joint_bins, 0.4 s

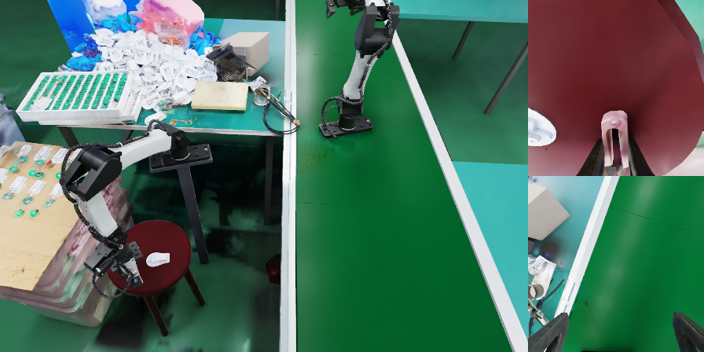R joints -13 78 99 -83 -7 -11, 280 -349 311, 48 2 -88, 2 -100 -1, 94. L joints 134 159 72 -7 6 -65, -211 552 -266, 12 1 -99, -32 95 -3, 21. Camera -878 268 867, 63 -19 -75, -27 -96 2

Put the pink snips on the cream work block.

128 128 128 128 128 128 255 127 115 120 125 127 128 0
